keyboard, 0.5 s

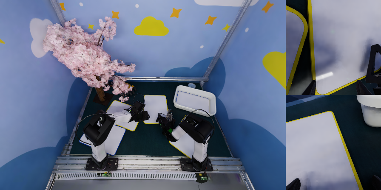R 201 868 476, 10 41 91, 96 20 -19, 96. L 36 844 451, 52 80 32, 85 -53 -4, 56. Camera 888, 1 78 63, 100 -1 0

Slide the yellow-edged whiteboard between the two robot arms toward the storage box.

R> r2 w1 L> a2 f15 s2
